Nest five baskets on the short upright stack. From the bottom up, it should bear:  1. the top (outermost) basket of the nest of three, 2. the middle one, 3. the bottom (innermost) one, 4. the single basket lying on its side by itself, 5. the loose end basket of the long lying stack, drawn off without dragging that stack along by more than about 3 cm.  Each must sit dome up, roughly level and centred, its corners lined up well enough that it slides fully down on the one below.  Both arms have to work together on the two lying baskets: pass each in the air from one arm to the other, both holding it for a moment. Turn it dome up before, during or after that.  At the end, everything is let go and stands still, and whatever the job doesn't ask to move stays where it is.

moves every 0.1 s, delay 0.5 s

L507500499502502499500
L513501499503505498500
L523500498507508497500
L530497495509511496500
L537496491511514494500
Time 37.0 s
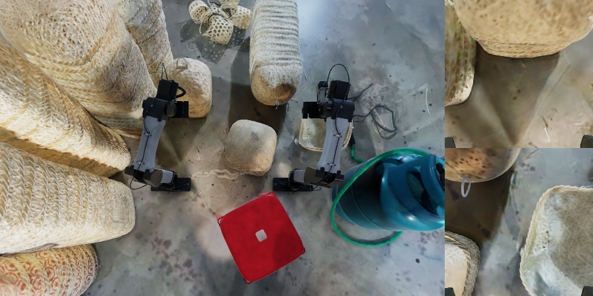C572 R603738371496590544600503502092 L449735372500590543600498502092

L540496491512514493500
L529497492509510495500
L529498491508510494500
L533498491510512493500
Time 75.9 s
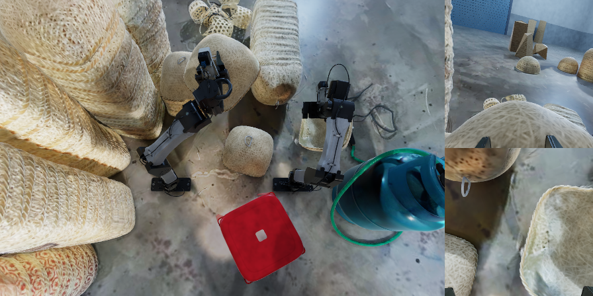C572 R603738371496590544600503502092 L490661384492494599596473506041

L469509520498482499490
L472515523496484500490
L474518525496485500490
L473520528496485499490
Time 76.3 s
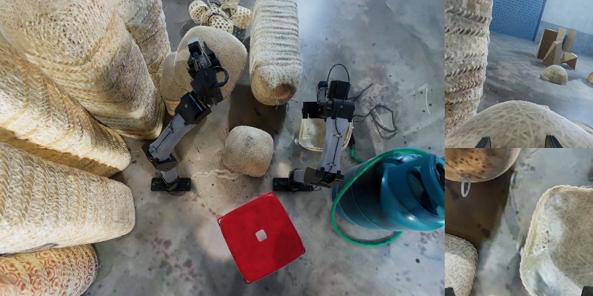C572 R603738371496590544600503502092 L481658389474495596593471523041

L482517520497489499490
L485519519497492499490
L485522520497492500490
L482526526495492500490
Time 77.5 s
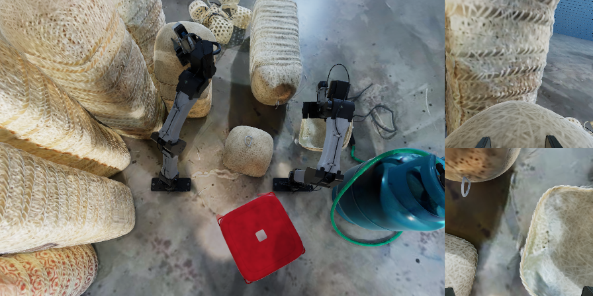C572 R603738371496590544600503502092 L459672412439503579577478560041

L499544520491499500490
L499535515493499500490
L499538514493499501490
L500542514491499501490
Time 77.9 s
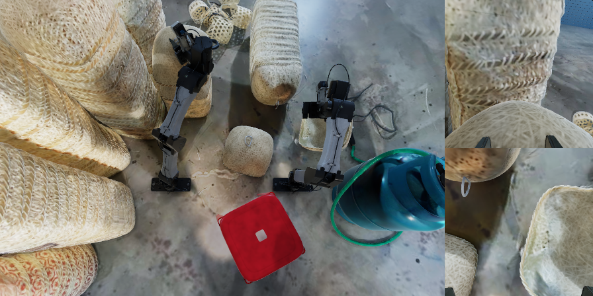C572 R603738371496590544600503502092 L456681419437508577575484564041

L498543511491498501490
L496535507493497500490
L498530505494498500490
L499527504495498500490
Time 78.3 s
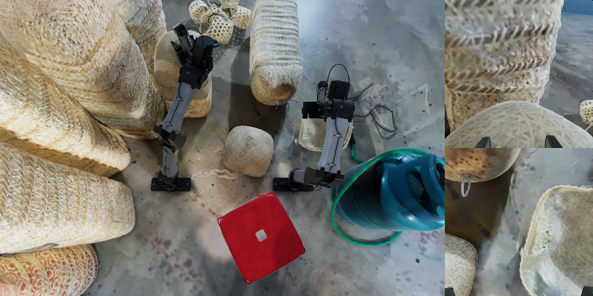C572 R603738371496590544600503502092 L455691425436513576575488565041

L499528503495498501490
L499528503495498501490
L498524501495497501490
L497517499497497501490
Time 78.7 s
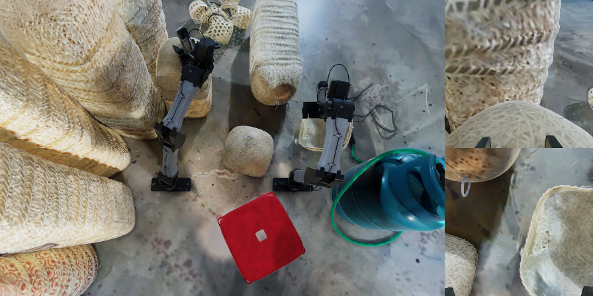C572 R603738371496590544600503502092 L455701429435518574574494567041

L498518500497497501490
L499519500496498502490
L499519500496498502490
L499520499496498502490
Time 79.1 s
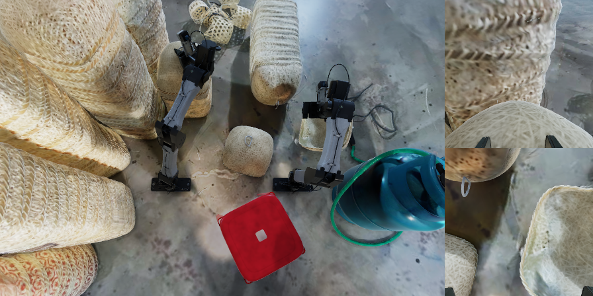C572 R603738371496590544600503502092 L455707430435521573574497567041

L499517499497498502490
L498513498497498501490
L498509497498498501490
L498507497498498501490
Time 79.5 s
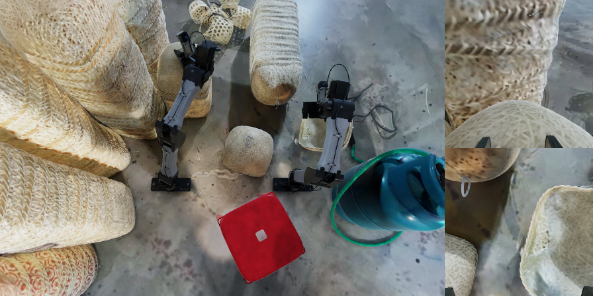C572 R603738371496590544600503502092 L454709430434522572573497568041

L498507497498498501490
L499507497498498501490
L499506497498498502490
L499506497498498502490
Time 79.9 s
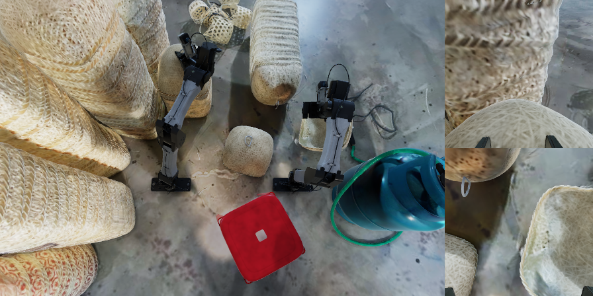C572 R603738371496590544600503502092 L454712431434523572573498568041

L499506497498498502490
L499506497498498502490
L499506497498498502490
L499506497498498502490
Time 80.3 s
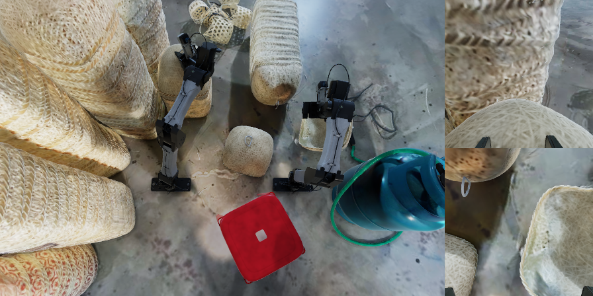C572 R603738371496590544600503502092 L454712431434523571573497568041

L499506497498498502490
L499506497498499502490
L500505498498499502490
L499505498498499502490
L499502498
L500502497
L500502498
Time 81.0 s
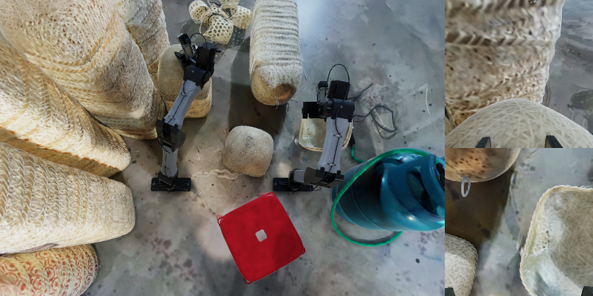C572 R603738371496590544600503502092 L454712431434523571573497569041

L500502498
L499502498
L500502498
L500502498
L499502498
L499502498
L500502498498499502526
L499502498498499502526
L500501498499499501522
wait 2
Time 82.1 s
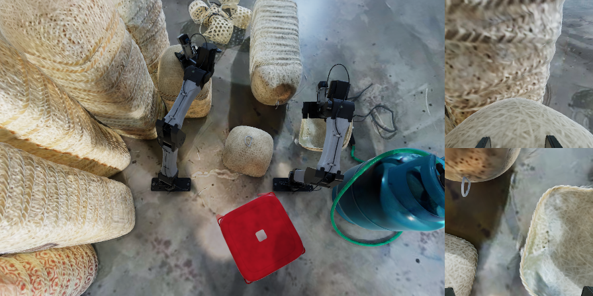C572 R603738371496590544600503502092 L454713431433523571572497569041

hold
L505492495502499500527
L510486490503500500527
L515475484505500499514
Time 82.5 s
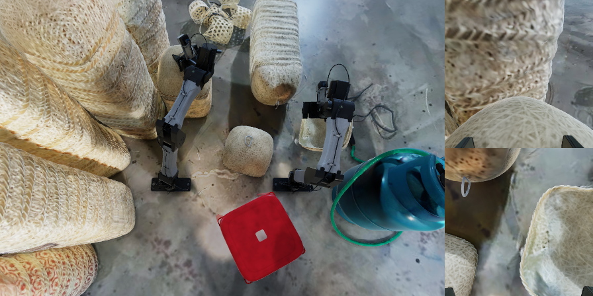C572 R603738371496590544600503502092 L454714430433524570572500569065

L522467478507501498500
L524465478505508497500
L522469481501515498500
L520475481496521499500
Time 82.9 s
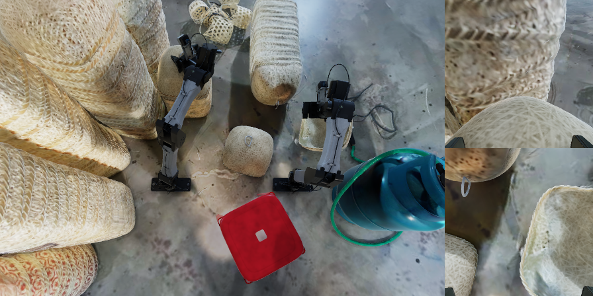C572 R603738371496590544600503502092 L453713430432524569572501570084

L521472477494525499500
L525476477494528500500
L529485479493530501500
L532496482491531502500
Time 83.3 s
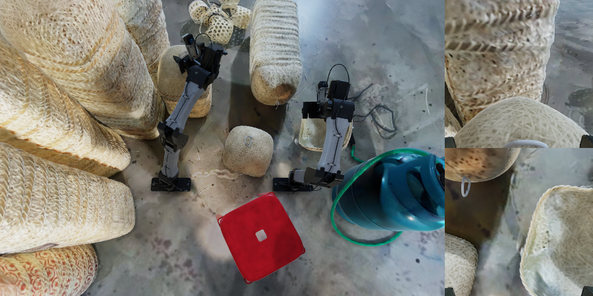C572 R603738371496590544600503502092 L460706424435522573574499567091

L533500484491532503500
L534502483492532503500
L535503482493532502500
L535504479494533502500
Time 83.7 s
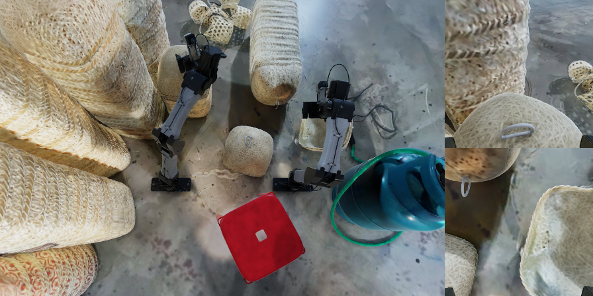C572 R603738371496590544600503502092 L464700420449526582585500553091

L535504478494533502500
L535506477494533502500
L536507476495533502500
L536509475496533502500
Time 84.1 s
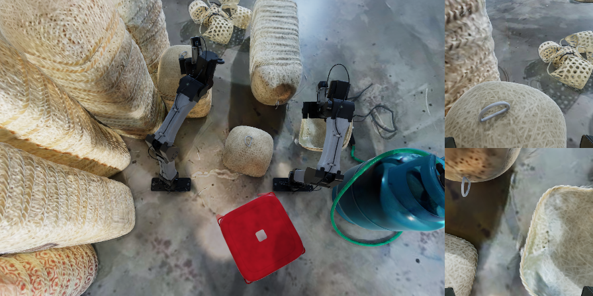C572 R603738371496590544600503502092 L472701416474534590596506526091

L535510473496534502500
L534510472496534501500
L533510470497534501500
L533510469498534500500
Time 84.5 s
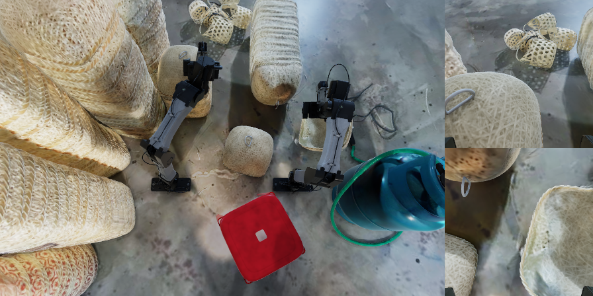C572 R603738371496590544600503502092 L480705411498542591600509498091

L531511468498533500500
L529512467498533500500
L527513467499533499500
L526513466500533499500
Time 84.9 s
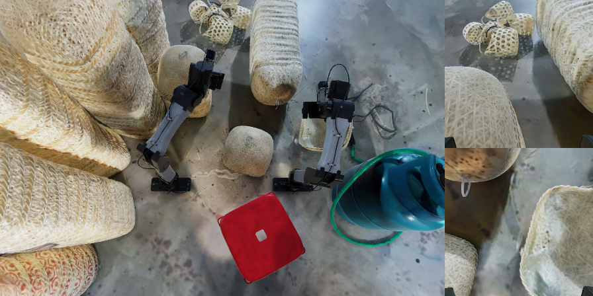C572 R603738371496590544600503502092 L489711406522548585595510470091

L525513464500533498500
L525513463500533498500
L524513462500533497500
L523514461500533496500
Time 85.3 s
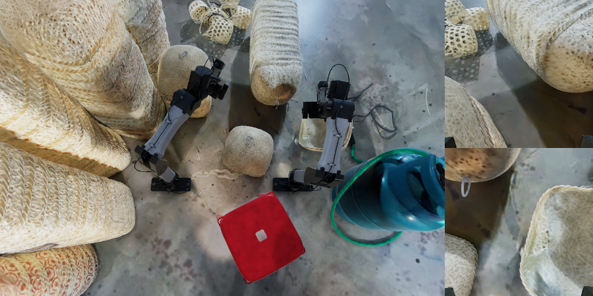C572 R603738371496590544600503502092 L498718400544554572582508443091

L521515460500534496500
L520515459501534495500
L519515458501534494500
L519518458500533493500
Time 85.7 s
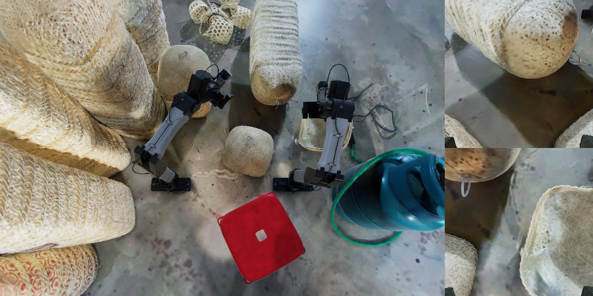C572 R603738371496590544600503502092 L505726392562557554563505423091

L519519457500533492500
L519522457500533492500
L519525456499533492500
L514517466499525493500
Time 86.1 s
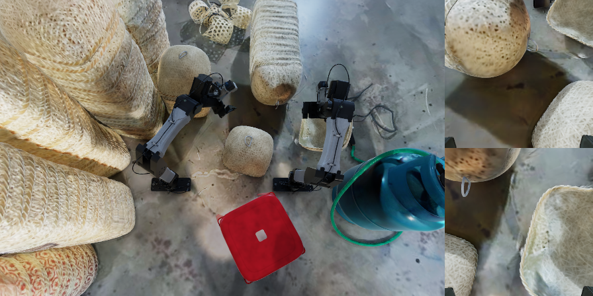C572 R603738371496590544600503502092 L511734384575558532539501408091

L514515465499525492500
L513514465499524491500
L511513469499521492500
L510513471499519493500
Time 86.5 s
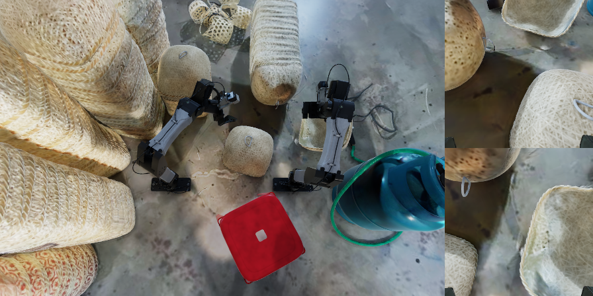C572 R603738371496590544600503502092 L516742374583556510513498401091

L509510472499518492500
L509510472499517492500
L507510474498515493500
L506506477499513493500
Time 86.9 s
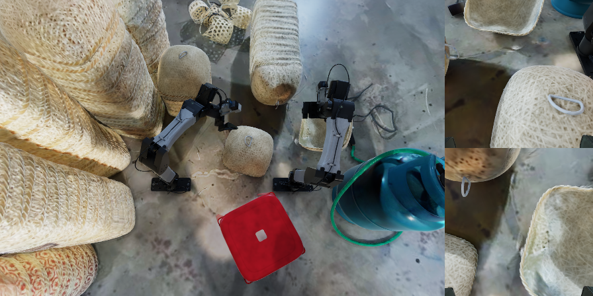C572 R603738371496590544600503502092 L519748367585553492493496400091

L505504479499512493500
L505504481498511494500
L504503483498509494500
L503503483498509495500
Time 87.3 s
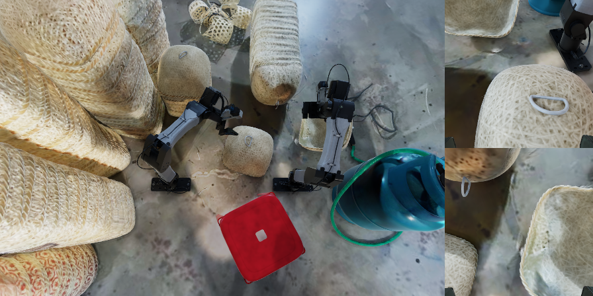C572 R603738371496590544600503502092 L521753362584550481481495402091

L503503482498509495500
L503503483498509494500
L502502484497508495500
L502501486497507495500
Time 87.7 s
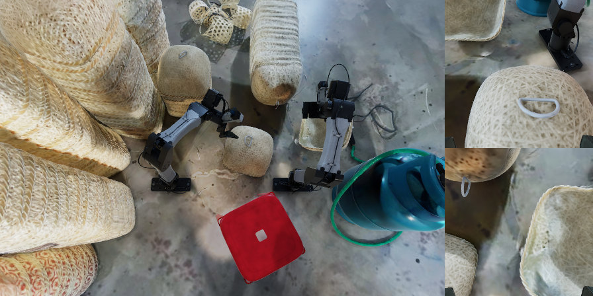C572 R603738371496590544600503502092 L523755359584548475474495404091

L502499487498506496500
L502498487498505496500
L501498488498505496500
L501498488498505496500
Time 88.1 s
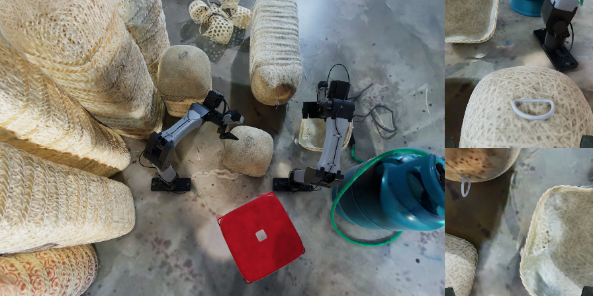C572 R603738371496590544600503502092 L523757358584547472470496405091

L501498489498505496500
L501498489498505496500
L501498489498505496500
L501498489498505496500
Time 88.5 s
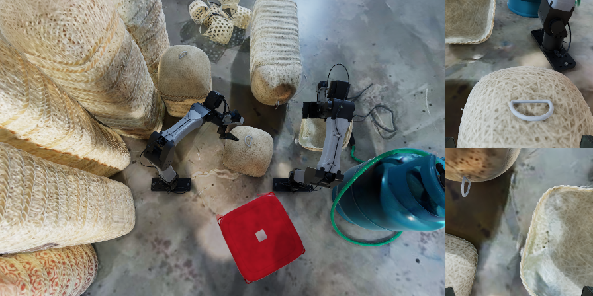C572 R603738371496590544600503502092 L523757357583547471469496405091

L501498489497505496500
L501499490497504497500
L500499493498502498500
L500500495
L500500495
L500498496
L500498496
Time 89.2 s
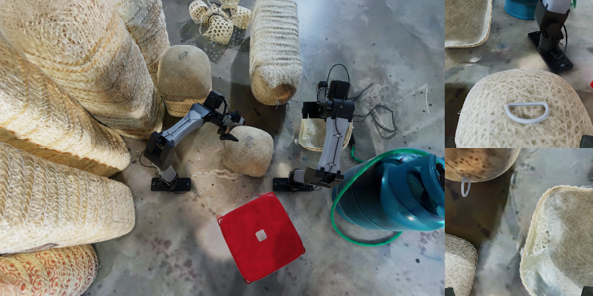C572 R603738371496590544600503502092 L524757356584545469467496406091

L501497496
L501497496
L500497496
L500497497
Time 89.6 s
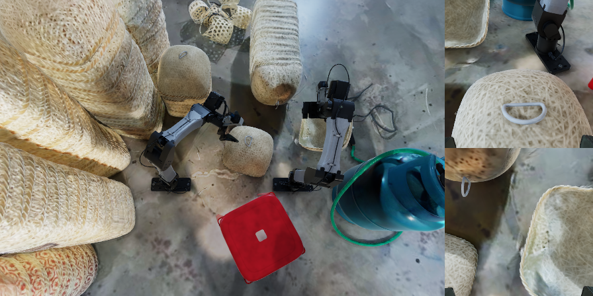C572 R603738371496590544600503502092 L524757355583545468466495406091

L500497497
L500497497
L500497497
L500497497
L500498497
L500498498
L500497498
L500497499
L500497499
L503500497
L507503495501499499500
L510507492500498500500
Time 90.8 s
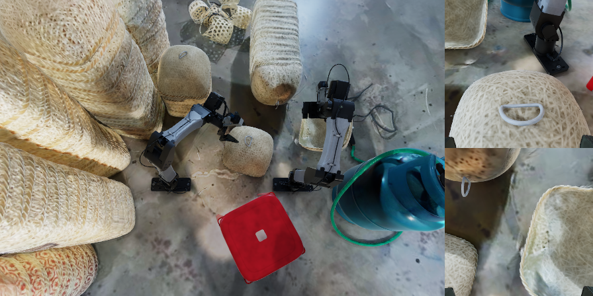C572 R603738371496590544600503502092 L524757355583544467466494406091

L510509491498496502500
L510509492498495503500
L510508495499494503500
L510507496499494503500
L509507497500494503500
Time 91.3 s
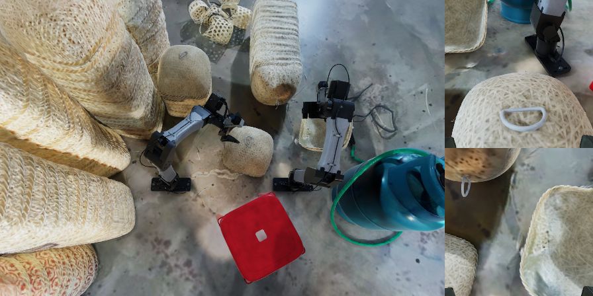C572 R603738371496590544600503502092 L526758354584542467464497407091

L505504499500495503500
L505504501500495503500
L506503502501496502500
L506504501501496502500
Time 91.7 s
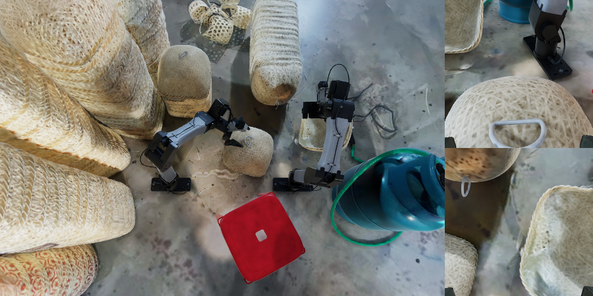C572 R603738371496590544600503502092 L529762351584542467465496406091

L505506501500496502500
L505508502500496502500
L505508502499497503500
L505508502499497503500
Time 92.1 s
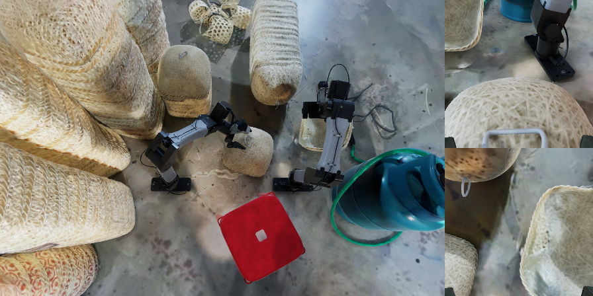C572 R603738371496590544600503502092 L532764349585543468467496406091

L506509503500497503500
L504508504500497503500
L502508504500497503500
L501506505500497502500
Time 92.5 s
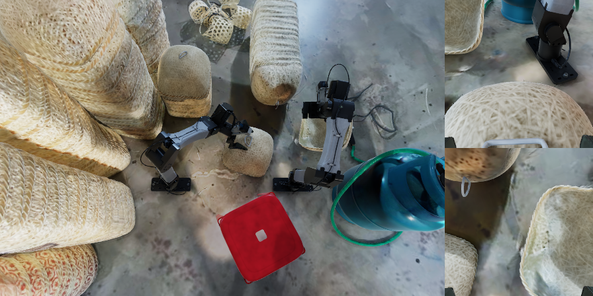C572 R603738371496590544600503502092 L534765348585542469468497405091

L501506504500497502500
L501506504500497503500
L501506504499497503500
L501506504500497503500
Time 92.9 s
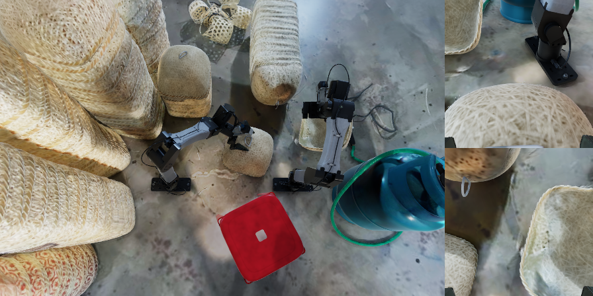C572 R603738371496590544600503502092 L535766348585542469467496406091

L501506504500497503500
L501506504500497503500
L501506504500497503500
L501505504500497502500
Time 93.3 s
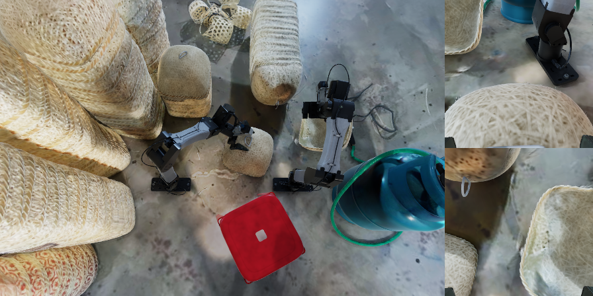C572 R603738371496590544600503502092 L536766348585542469468496405091

L501505504500497502500
L501505504500497503500
L500505504500497503500
L501505504500497503500
L501505504500498502500
L500505504500498502500
L500505503500498502500
L501505503500498502500
L500505503500498502500
L500505503500498502500
L500505503499498502500
L500505503499498503500
L500505503500498502500
L501505504500498502500
L501504504500498502500
L501505504500498502500
L501508505500498502487
L501512506500498502487
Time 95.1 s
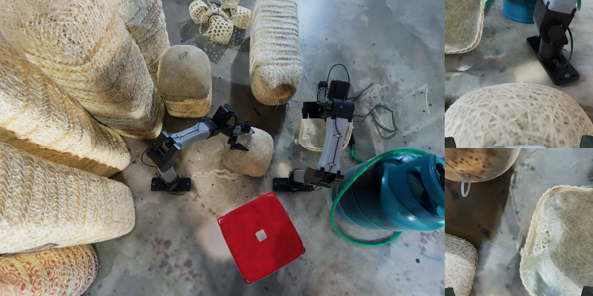C572 R603738371496590544600503502092 L536766348585542470468496405091

L501511506500498502460
L500509505500498502460
L500506505500498502460
L500506504500498502460
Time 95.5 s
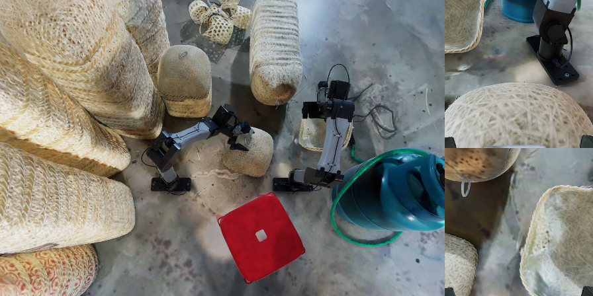C572 R603738371496590544600503502092 L536766348585543470468496405089

L500506504500498502460
L500506504500498502460
L499504503500498502490
L499503502500498502490
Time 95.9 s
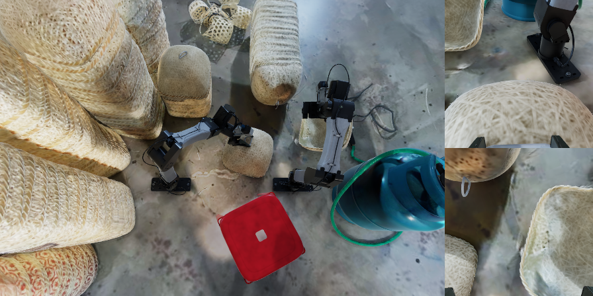C572 R603738371496590544600503502092 L536768348585543470468496405048

L500497502500497502490
L500492502500497502490
L500482503500497501490
L500472503500497501490
L501458503501496500490
L502448504503496498490
L503438505505495495490
L502431505506495493490
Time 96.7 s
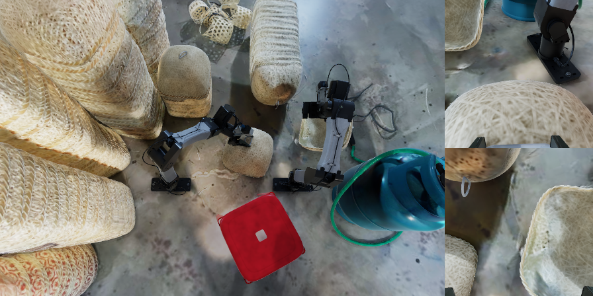C572 R603738371496590544600503502092 L536768348585543469468495405048

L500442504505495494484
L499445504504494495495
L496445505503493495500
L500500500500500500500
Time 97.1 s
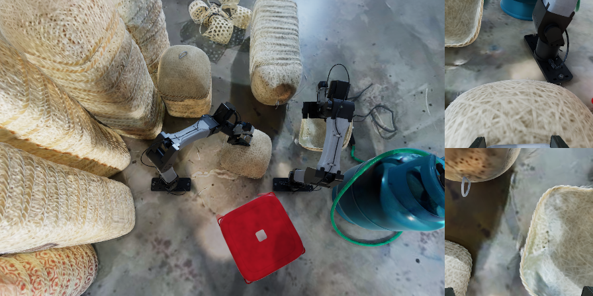C572 R603738371496590544600503502092 L535764348583546469470489405048

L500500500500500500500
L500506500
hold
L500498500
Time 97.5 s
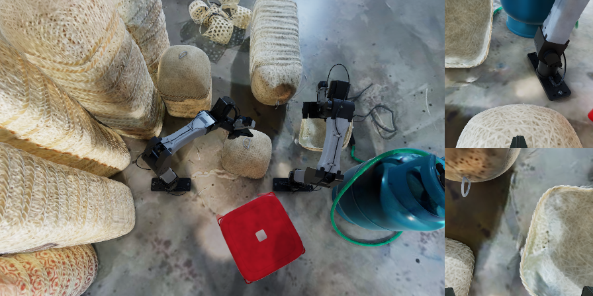C572 R603738371496590544600503502092 L535749348586543472472493404000

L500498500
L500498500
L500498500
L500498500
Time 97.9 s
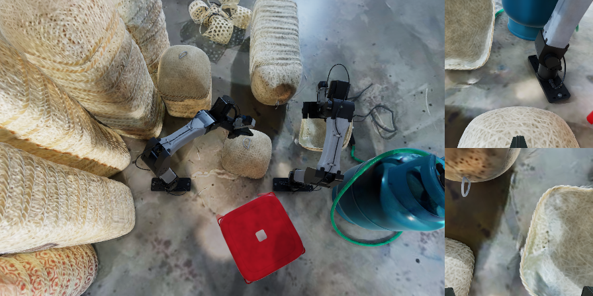C572 R603738371496590544600503502092 L535746348586542473473492404000

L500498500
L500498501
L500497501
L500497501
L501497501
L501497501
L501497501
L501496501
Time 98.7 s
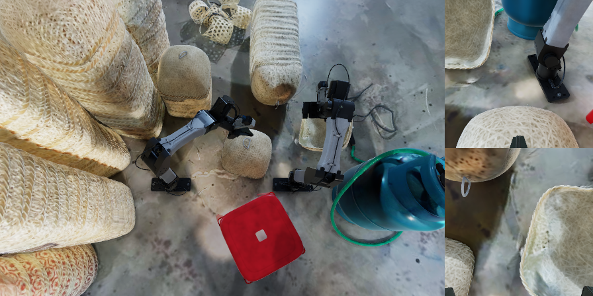C572 R603738371496590544600503502092 L535747348586543473473492404000

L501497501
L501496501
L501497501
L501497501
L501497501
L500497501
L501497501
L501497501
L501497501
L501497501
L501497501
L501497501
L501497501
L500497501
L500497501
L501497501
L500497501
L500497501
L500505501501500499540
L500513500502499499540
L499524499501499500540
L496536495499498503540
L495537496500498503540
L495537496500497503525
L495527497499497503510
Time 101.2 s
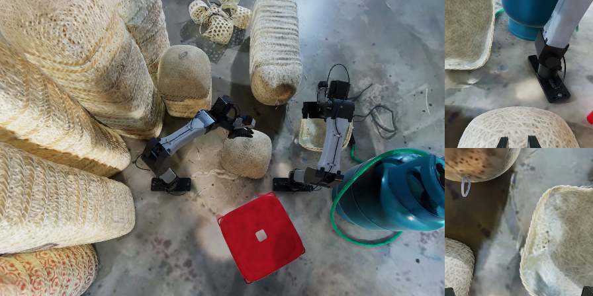C572 R603738371496590544600503502092 L535746348587542473473494404027

L495525497499497504500
L496523498499497503500
L495524498499498503500
L495523498498498503500
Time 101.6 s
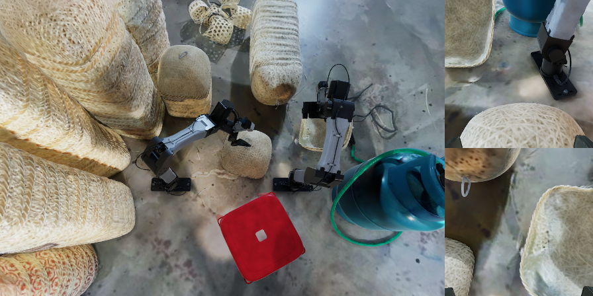C572 R603738371496590544600503502092 L536754348587541474473497404086

L496522498499498503500
L496522498498498503500
L496522498498498504500
L496522498498497504500
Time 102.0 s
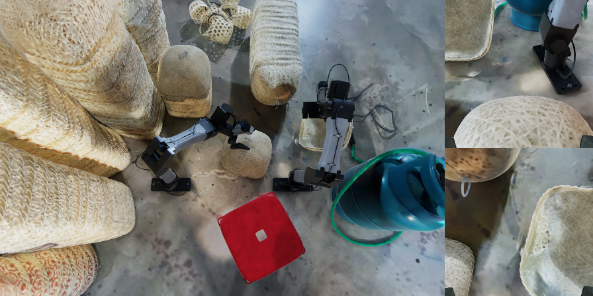C572 R603738371496590544600503502092 L535759347588542476474498403091

L496522498498497504500
L496520499497498504500
L496517499497498504500
L496515499497498503500
